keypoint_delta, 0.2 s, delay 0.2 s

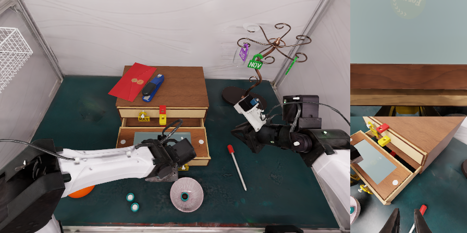R 209 482 318, -51 67 54, 73 0 69, 19. L -26 651 244, -2 96 27, 100 1 2, 26. Camera 688, 3 79 61, 100 -3 0

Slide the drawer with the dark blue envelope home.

R500500500496500497503499503 L510514528502438602514442603
